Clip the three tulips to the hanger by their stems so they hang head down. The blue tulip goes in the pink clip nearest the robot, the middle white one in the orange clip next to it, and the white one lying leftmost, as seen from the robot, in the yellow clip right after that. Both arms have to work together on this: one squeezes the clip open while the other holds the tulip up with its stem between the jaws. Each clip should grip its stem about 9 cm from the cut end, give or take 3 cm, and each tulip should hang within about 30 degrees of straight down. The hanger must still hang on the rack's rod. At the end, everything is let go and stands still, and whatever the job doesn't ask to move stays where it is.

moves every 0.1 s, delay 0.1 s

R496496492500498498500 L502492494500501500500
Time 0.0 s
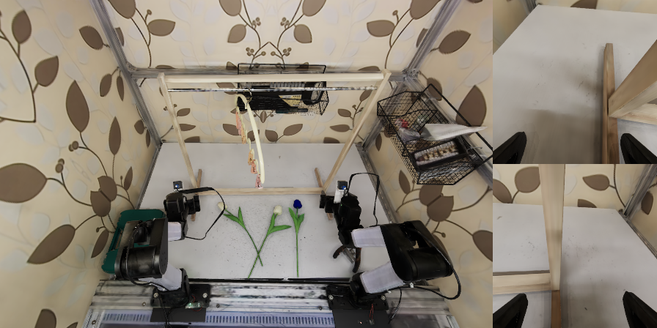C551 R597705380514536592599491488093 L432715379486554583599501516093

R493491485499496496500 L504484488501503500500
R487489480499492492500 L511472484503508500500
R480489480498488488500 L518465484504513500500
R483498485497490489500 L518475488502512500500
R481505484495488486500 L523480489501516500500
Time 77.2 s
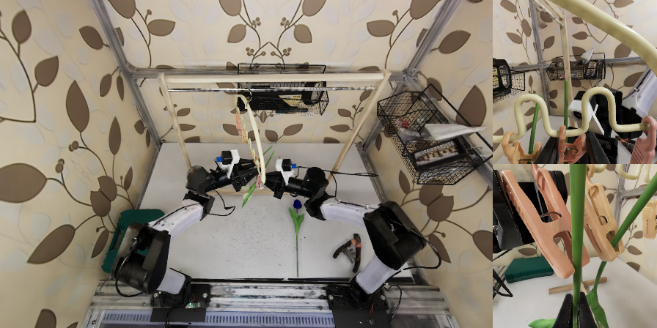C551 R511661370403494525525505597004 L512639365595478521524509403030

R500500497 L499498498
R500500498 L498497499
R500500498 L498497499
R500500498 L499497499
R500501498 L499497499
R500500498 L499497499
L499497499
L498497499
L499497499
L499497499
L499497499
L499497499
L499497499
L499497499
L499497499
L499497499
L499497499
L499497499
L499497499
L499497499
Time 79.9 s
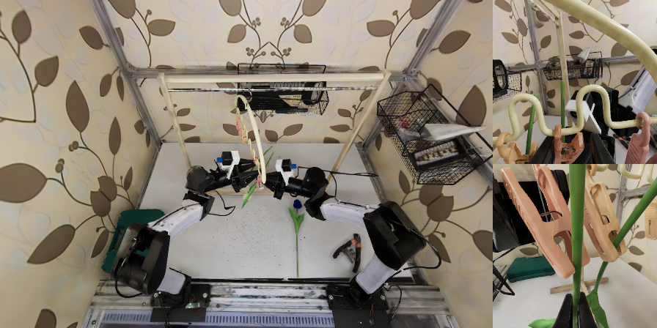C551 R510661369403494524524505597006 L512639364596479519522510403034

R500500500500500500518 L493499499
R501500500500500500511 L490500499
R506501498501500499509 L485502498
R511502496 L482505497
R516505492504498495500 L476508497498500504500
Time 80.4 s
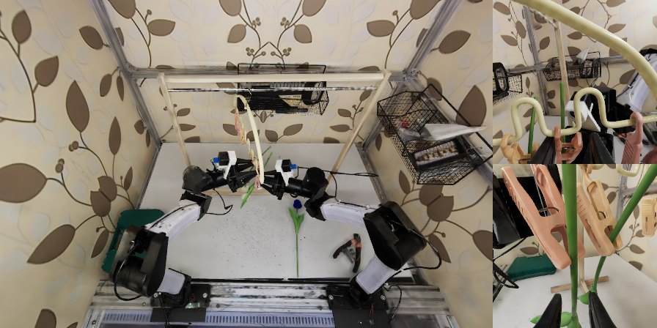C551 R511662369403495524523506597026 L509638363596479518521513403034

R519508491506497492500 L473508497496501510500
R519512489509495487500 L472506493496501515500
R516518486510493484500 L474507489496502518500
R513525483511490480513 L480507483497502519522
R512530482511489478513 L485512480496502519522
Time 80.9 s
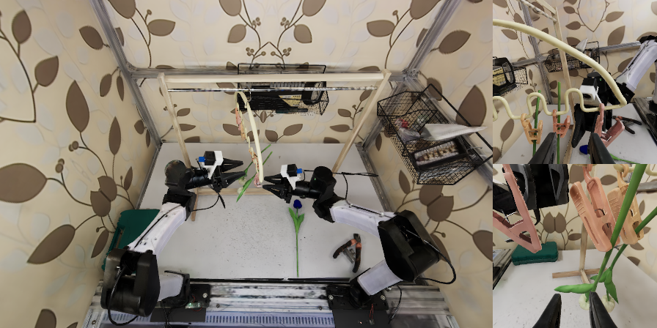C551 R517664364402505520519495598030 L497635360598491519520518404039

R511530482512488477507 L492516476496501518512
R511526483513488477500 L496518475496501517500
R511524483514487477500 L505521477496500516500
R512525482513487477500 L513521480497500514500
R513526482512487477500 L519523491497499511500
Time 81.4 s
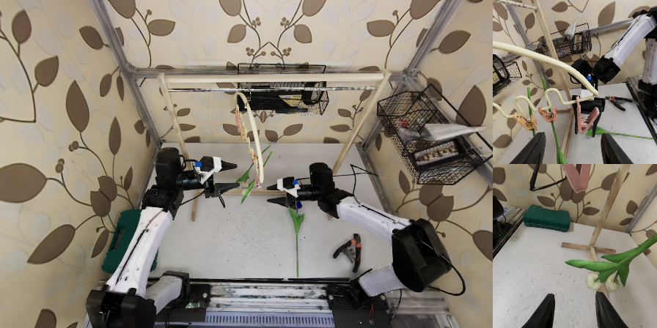C551 R520674357405530509502478598039 L495633350598509517514526405055

R514526482512487476500 L521522500497497508500
R515525483513487476500 L517518509497496505500
R515524483513487476500 L514515512498495503500
R515525482512486476500 L508513513498495502500
R515525482511486476500 L505513512497496502500
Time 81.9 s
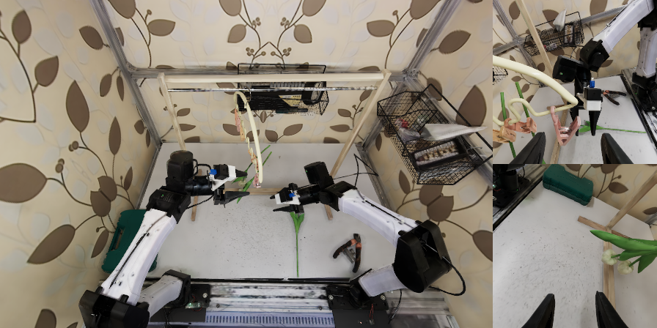C551 R524682351416554502481466592039 L502636346598516515511528404055

R517524484511486476500 L503512511497497501500
R518524485511486476500 L503511510497497501500
R519523487510485475500 L503511509497498501500
R520522488510485475500 L503511509496498501500
R521521489510485476500 L503511508496498501500
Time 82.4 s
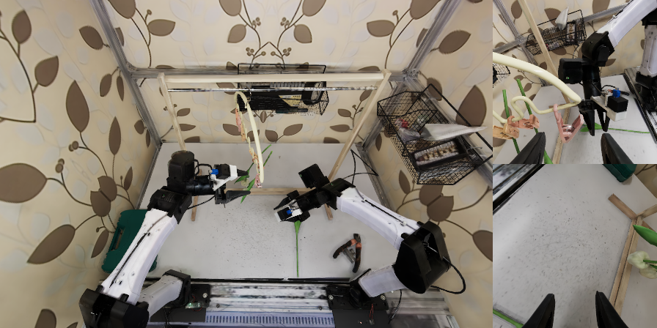C551 R530689345434575499456462581039 L502636347597516517512528405055

R522524488509485475500 L503511508496498501500
R524523488508485475500 L503511508497498501500
R524520490509485475500 L503511508496498501500
R525518492509485475500 L503511507496498501500
R525518492509485475500 L503511507496498501500
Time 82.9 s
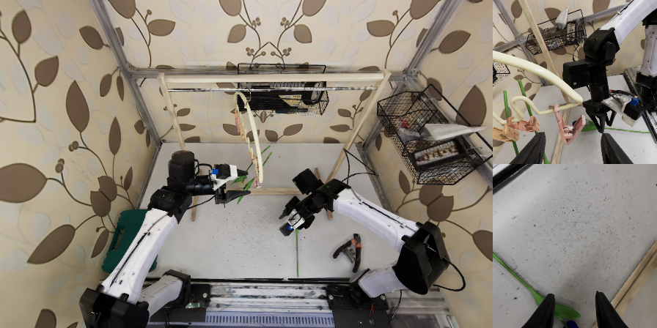C551 R536696340457590500432468566039 L502637347597516517512528405055

R526517493509485475500 L503511508497498501500
R527517493509485475500 L503511507497498501500
R529518493508486475500 L503511507497498501500
R529518492507487476500 L503511507497498501500
R526516492505490480500 L503511507496498501500
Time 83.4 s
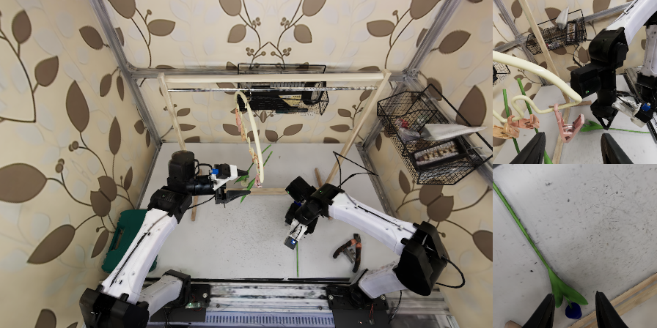C551 R543701337482598507415481549039 L502637347597516517512528405056

R523513494504491483500 L503511507496498501500
R520510495503492485500 L502509507497498501500
R518509495503493487500 L502508506
R515508495502494489500 L502508505
R514509495501495490500 L502508505
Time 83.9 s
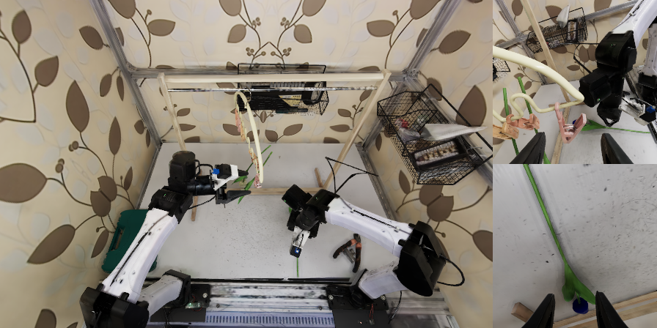C551 R549705336497599512408492539039 L502637348597517518513527405056

R512509496501495490500 L502507505
R511510496501495490500 L502507505
R509508497501496492500 L502507505
R508506498500497494500 L502507505
R506505499500498495500 L502507505
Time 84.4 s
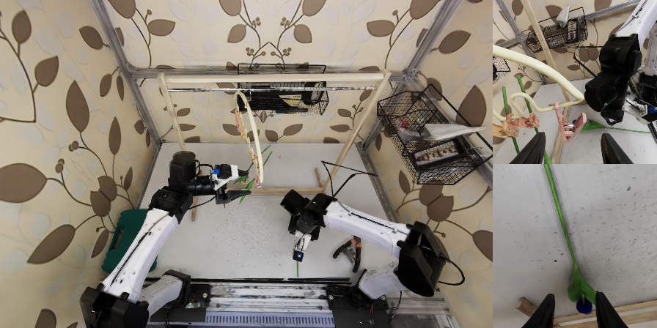C551 R551707335504599515406498535039 L502638348597517518513527405056

R505504499499498496500 L502507505
R505504498499499496500 L501506504
R505504497498499496500 L501504503
R505504497498499497500
R505504497498499497500
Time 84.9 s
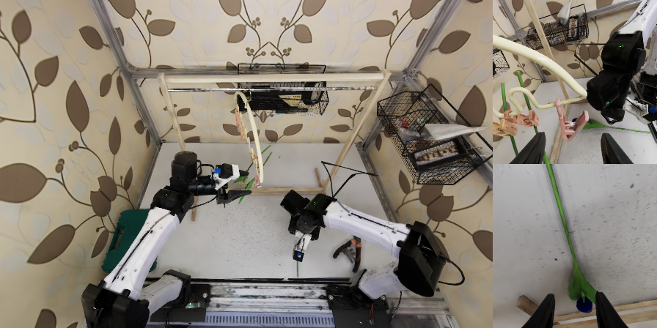C551 R551707335505599516406499535039 L503639349597518519514526404056

R505504497498499497500
R505504497498499497500
R505504497498499497500
R504504498498499497500
R504503498499499497500
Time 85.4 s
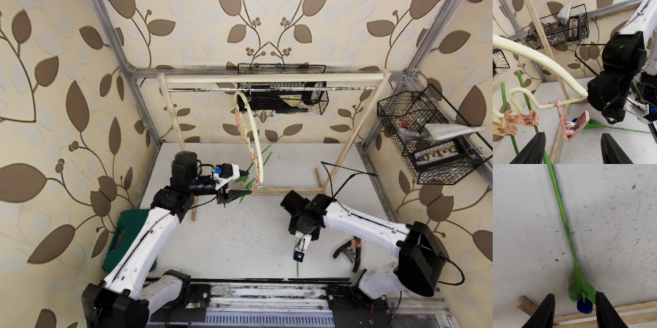C551 R552707335505599516406499534039 L503639349597518519514526404056

R504503498499499497500
R503503498499500497500
R503502498
R502502498
R502502498
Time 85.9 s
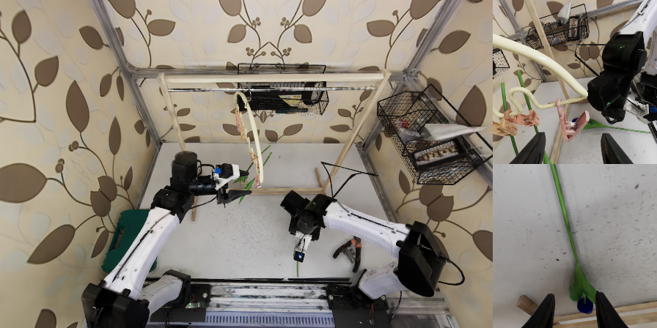C551 R552707335505599516406500534039 L503639349597518519514525404056

R502502498
R502502498
R502502498
R502502498
R502506498498500498500 L501500501501502500500
R501509499498500498500 L502499502502503500500
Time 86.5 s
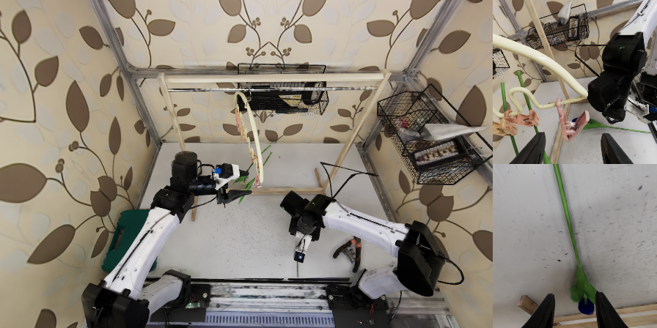C551 R553708335507599515406501534039 L503639349597518519514525404056

R501512499498499498500 L503499503503503500500
R501514499 L504497502504504499500
R500516500499499499500 L508495500504503499500
R498517501 L512496500503503499500
R497518503 L514498500502502499500
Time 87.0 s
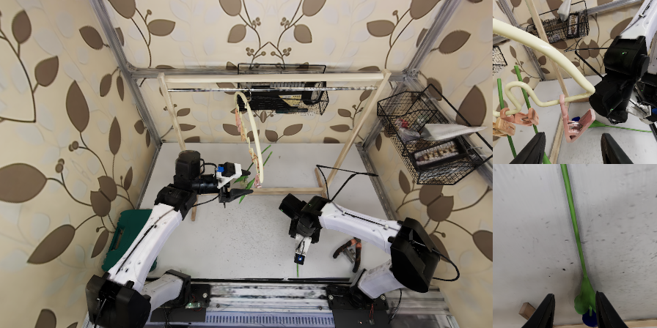C551 R554713333511599512406506533039 L505642351597519517512524404056

R497518503501498501500 L513499503
R496512504 L508499504
R496511504 L507499504
R496510504 L507500504
R497509503 L506500503
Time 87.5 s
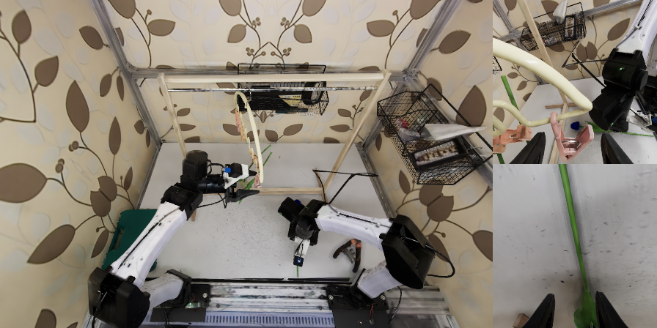C551 R554718333511599512406507533039 L509642351597518515510526404056

R497508503 L505500503
R497508503 L504500504
R496504503502500502500 L503499503
R494500504503500503500 L502499502501499500500
R493497505503500504500 L500497501
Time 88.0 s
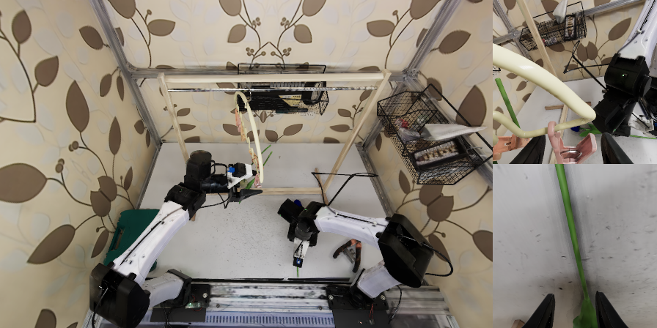C551 R554720333511599512406506532039 L512642351597518516511525404056

R494497505503501504500 L500497500
R495497504503501504500 L500497500
R496497503502501503500 L500497500
R496497503502500503500 L500497500
R497497502502500503500 L499497500
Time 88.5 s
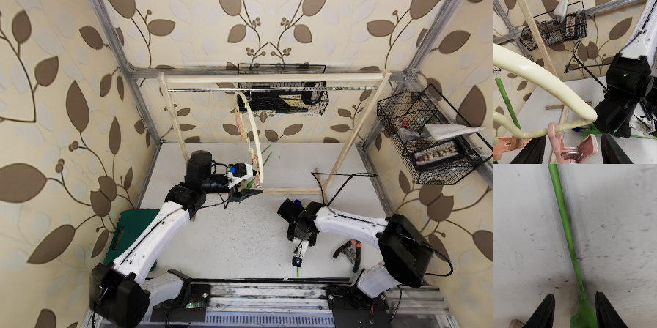C551 R553720334509599513405505532039 L512642351597518516511526404056

R497497503502500503500 L499497500
R497497502502501503500 L500497500
R497497502502501503500 L500497500
R497497503502501503500 L499497500
R497497503502500503500 L500497499
R497497503502500503500 L499497499
R497496502502501503500 L499497499
R497496502502501503500 L499497500
R497496502502501503500 L500497499
R497497502502500503500 L499497499
R497497502502500503500 L499497499
R497497502502500503500 L499497499
R497496502502501503500 L499497499
R497496503502501503500 L499497499
R497496502502501503500 L499497499
R497497502 L499497499
R497497502 L499497500
R497497502 L500497499
R497497502 L500497499
R497497502 L499497499
R496499503502501503500 L499498500501500500495
R493500505502501504500 L500497500501500500495
R492502506503501504500 L500497499500500500490
R492502506502501504500 L500498500500500500490
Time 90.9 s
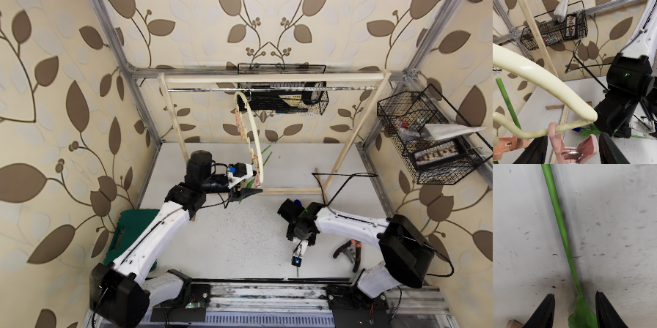C551 R552720335507599515405502532039 L512642352597518516511526404050

R493505505502502504500 L500498500497499499490
R494507504501502504500 L500497500495499499490
R495507503500502503500 L500497500495499499490
R496509502 L500497500493498498490
R497511502 L500498498492499498490
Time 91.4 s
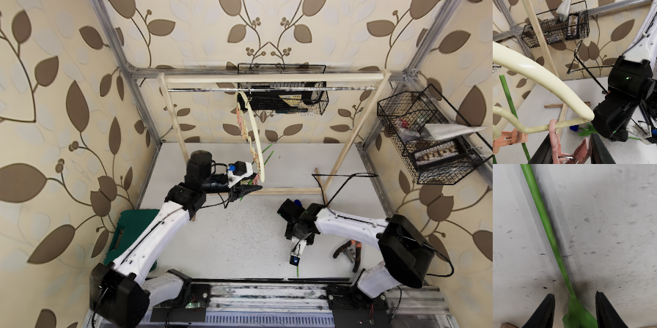C551 R550721336504598518406498533039 L512642352597518517513522403033

R498513501 L500498498490499498490
R499514500 L500500497489499498490
R498513501 L500502498489500499490
R498513501 L500503497489500499490
R498513501 L500503497491500500490
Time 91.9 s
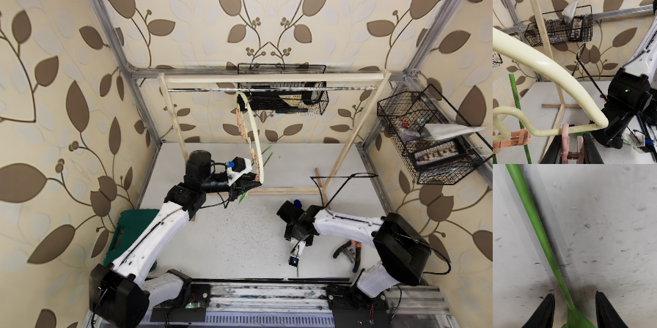C551 R550724336504598518406498533039 L512641352597517518516513402019

R498514501 L500503497494501500491
R499514501 L500503497496501501492
R498514501 L500503496496501501495
R500500500500500500500 L500500500500500500495
L500500500500500500505
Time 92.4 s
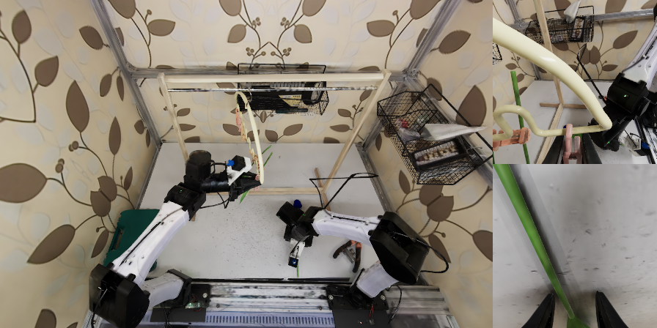C551 R550726336504598518406498533039 L511641352597517519517510402017

R500499500
hold
R498499501
hold
R498499501
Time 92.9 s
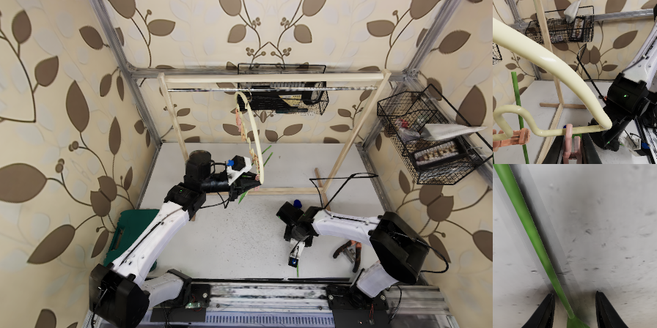C551 R550726336504598518406498533039 L511641352597517519517510402017

R498499501
R498499501
R498499501
hold
hold
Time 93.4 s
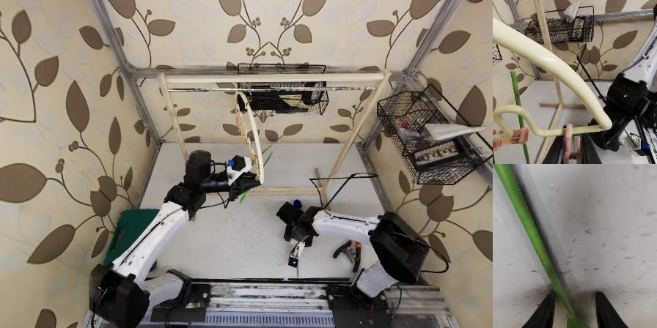C551 R550726336504598518406498533039 L511641352597517519517510402017

hold
hold
hold
hold
hold
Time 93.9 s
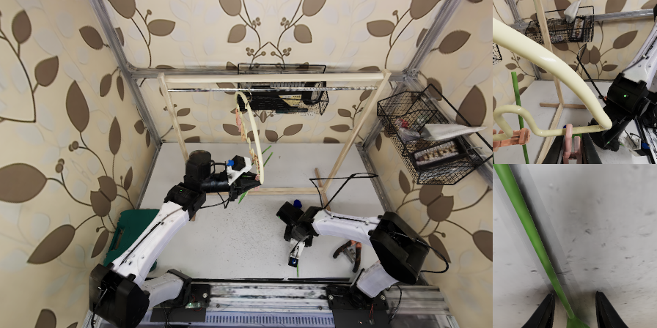C551 R550726336504598518406498533039 L511641352597517519517510402017

hold
hold
hold
hold
hold
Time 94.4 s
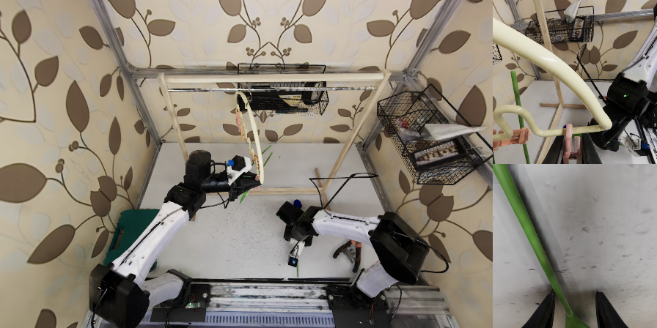C551 R550726337504598518406498533039 L511641352597517519517510402017

hold
hold
hold
hold
hold
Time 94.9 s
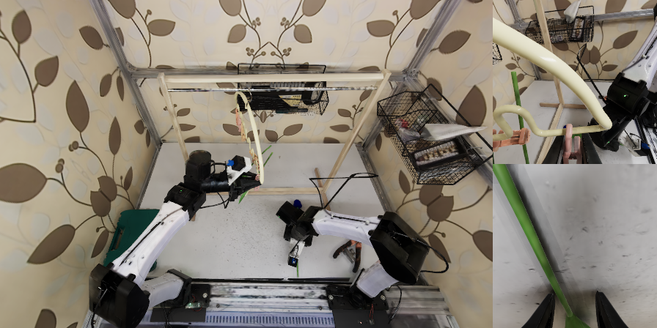C551 R550726337504598518406498533039 L511641352597517519517510402017

hold
hold
hold
hold
hold
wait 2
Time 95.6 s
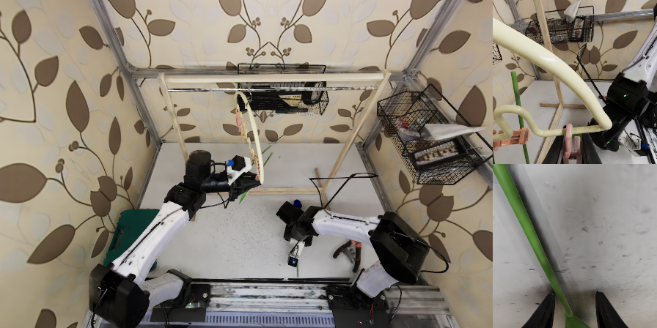C551 R550726337504598518406498533039 L511641352597517519517510402017

hold
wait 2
R502505498499500499495
R504508496498500498495
R504508496498500498490
R504508495498500498490
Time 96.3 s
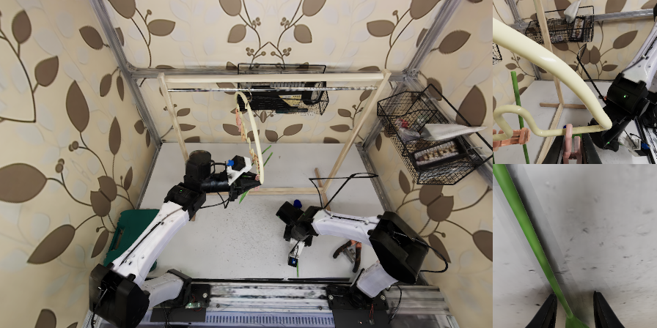C551 R550726337504598518406498533033 L511641352597517519517510402017

R504508495498500498490
R503508496498500499490
R502507496498500500490
R499504498499500501490
R496501500500500502492
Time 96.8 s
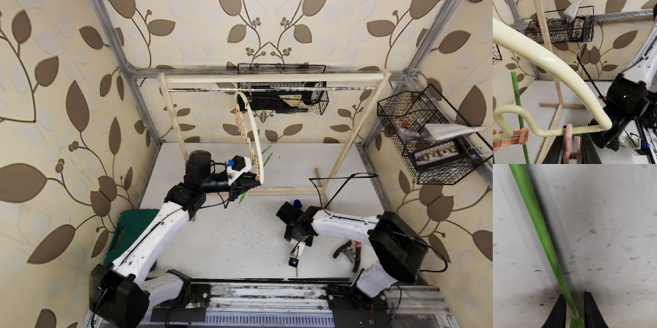C551 R551726336506598518406500533015 L511641352597517519517510402017

R497502500500500502493
R498502499500500501495
R499502499499500501495
R500502498499500501495
R500502498
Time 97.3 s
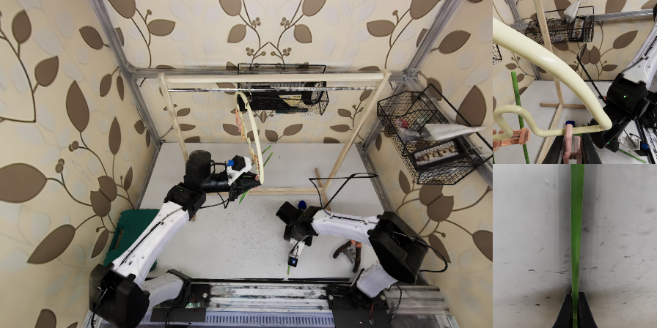C551 R550726337504598518406498533004 L511641352597517519517510402017

R500502498
R499499499500500501505
R498496500
R498496500
R498497500
R500498499
R500499498
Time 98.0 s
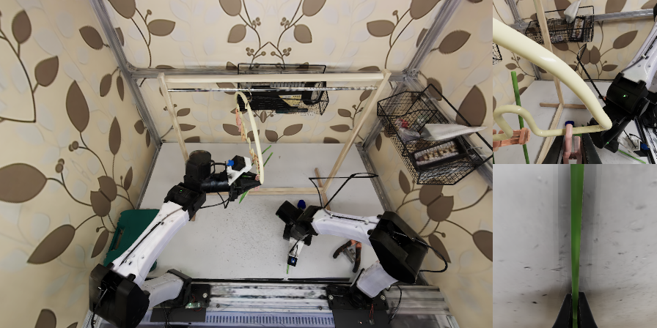C551 R549726337504598519406497533004 L511641352597517519517510402017

R501499498
R501499498
R501499498
R500499498
R501493498
R501488498
R500480498
R499474497500500502500
R499464496500502504500
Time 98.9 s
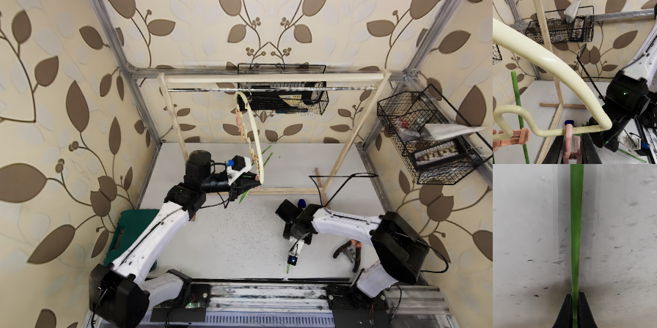C551 R549723338504598519406497533004 L511641352597517519517510402017

R499457494500503505500
R501467494499502503500
R501466493498503504500
R501466492497504504500
R500458493498505506500
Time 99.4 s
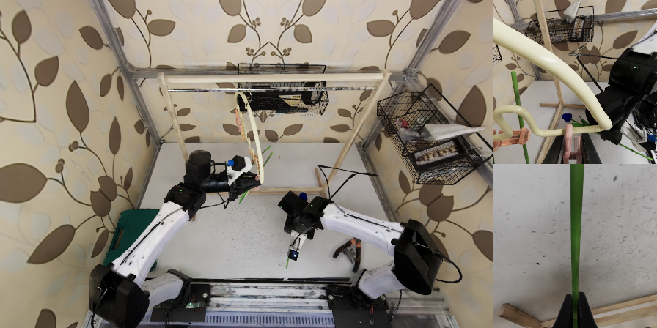C551 R547709338498598520407491535004 L511641352597517519517510402017

R499464494499504506500
R500464493498504506500
R501464493497505507500
R499457494497506508500
R500464495498505508500
